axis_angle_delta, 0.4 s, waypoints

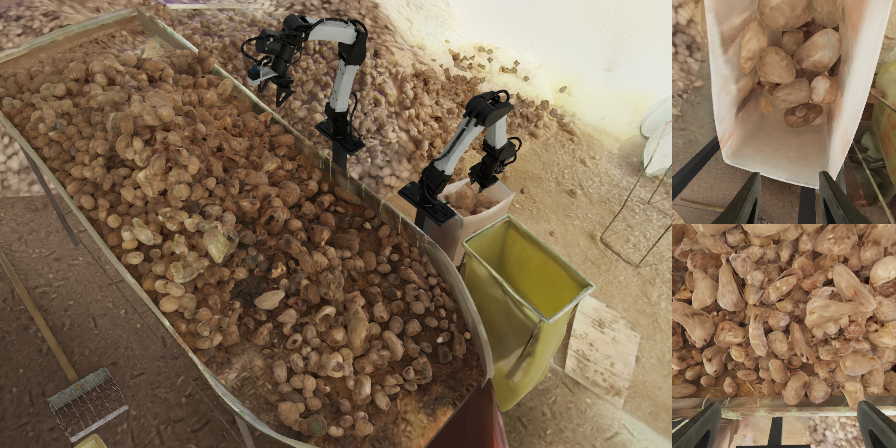R 275 -276 312, 48 -1 -87, -2 -100 0, 94. L -307 238 -125, -3 -17 -98, 10 98 -18, 43. Camera 1114 997 1516, -42 -47 -78, -75 66 0

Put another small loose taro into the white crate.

right position: 0.0 0.0 0.0
left position: 5.9 11.3 12.0; rotation: 0.55 -0.23 -0.80 16.9; gripper: 4.3
